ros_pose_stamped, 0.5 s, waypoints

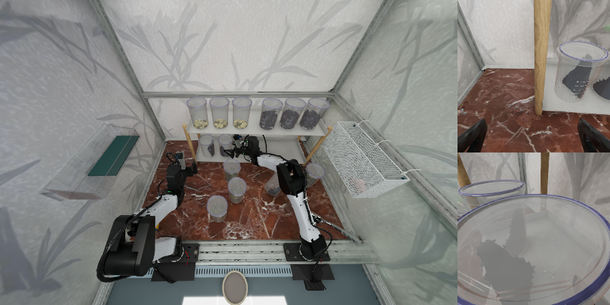R 566 60 119, 45 87 -20, 89 -46 -3, 85. L 404 300 176, 97 4 -24, 4 -100 0, 93. Camera -53 61 802, 64 0 -77, -1 -100 0
right_pose: {position: {x: 0.5662, y: 0.0602, z: 0.1193}, orientation: {x: -0.668, y: -0.392, z: -0.534, w: 0.339}}
right_gripper: {position: 0.0852}
left_pose: {position: {x: 0.4042, y: 0.3001, z: 0.1762}, orientation: {x: -0.788, y: -0.016, z: -0.615, w: 0.013}}
left_gripper: {position: 0.0931}

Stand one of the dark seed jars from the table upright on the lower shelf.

right_pose: {position: {x: 0.5624, y: 0.0621, z: 0.1173}, orientation: {x: -0.670, y: -0.393, z: -0.527, w: 0.345}}
right_gripper: {position: 0.0446}
left_pose: {position: {x: 0.4018, y: 0.2989, z: 0.1703}, orientation: {x: -0.793, y: -0.013, z: -0.609, w: 0.011}}
left_gripper: {position: 0.0936}
